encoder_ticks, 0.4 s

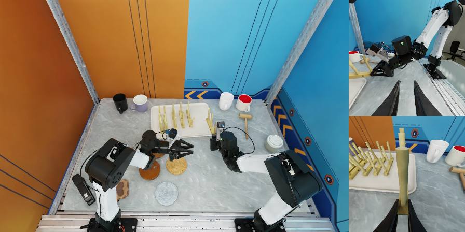R joints 24 96 35 32 13 7, 408 -162 86, 88 15 -45, 17 -99 -1, 18. L joints -28 108 41 73 66 -12, 272 -20 178, -9 -100 4, -99 9 12, 28. Camera -129 51 874, 65 0 -76, 0 -100 0
2321,3138,2451,2416,2192,2129,18,1725,3282,2517,2878,2801,1908,28

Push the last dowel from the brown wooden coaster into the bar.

2316,3258,2556,2413,2199,2127,0,1725,3281,2517,2885,2801,1908,28
